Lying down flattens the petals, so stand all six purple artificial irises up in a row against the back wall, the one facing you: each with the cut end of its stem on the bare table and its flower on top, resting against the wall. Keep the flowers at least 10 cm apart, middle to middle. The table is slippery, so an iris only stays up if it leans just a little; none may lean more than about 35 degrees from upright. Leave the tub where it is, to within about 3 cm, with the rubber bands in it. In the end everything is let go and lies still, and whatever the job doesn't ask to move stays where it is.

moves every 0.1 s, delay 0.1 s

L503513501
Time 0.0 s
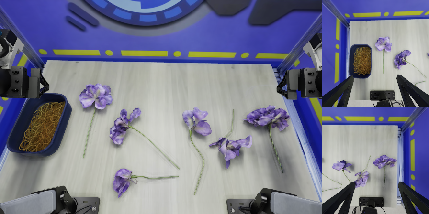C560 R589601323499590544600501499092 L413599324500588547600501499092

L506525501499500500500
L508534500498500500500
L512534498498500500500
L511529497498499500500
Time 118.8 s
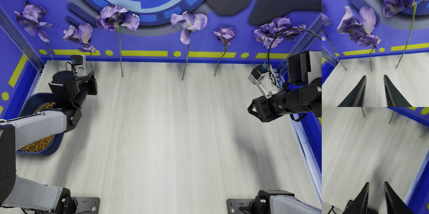C560 R571627322483591538592500540033 L428638370497532595599511499038

L500496491
L500496491
L501496492
L501496492
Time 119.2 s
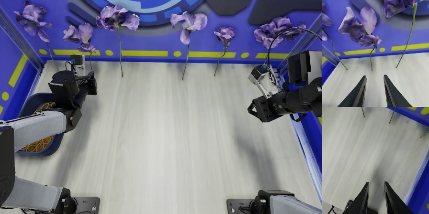C560 R571627322483591538592500540033 L428638370496532595599511500038

L501496492
L501496492
L501496492
L501496492
L500498493
L499502495
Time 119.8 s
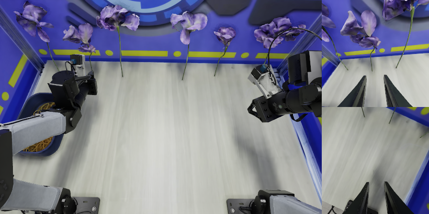C560 R571627322483591538592500540033 L428636369496531595599511501038

L499503497
L500503497
L500502498
L500502498
L501502498
L501502498
L501502498
L500502498
L500502498
hold
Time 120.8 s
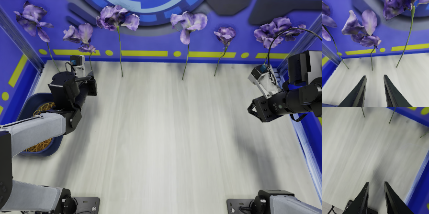C560 R571627322483591538592500540033 L428637368495531595599511502038

hold
hold
hold
hold
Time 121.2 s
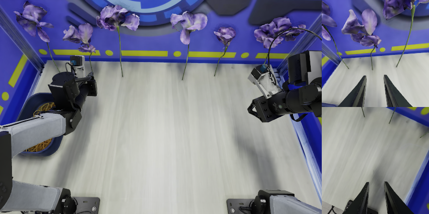C560 R571627322483591538592500540033 L428637368495531595599511502038

hold
hold
hold
hold
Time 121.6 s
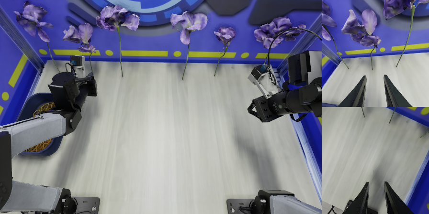C560 R571627322483591538592500540033 L428637368495531595599511502038

hold
hold
hold
hold
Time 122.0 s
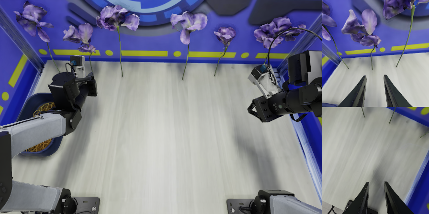C560 R571627322483591538592500540033 L428637368495531595599511502038

done
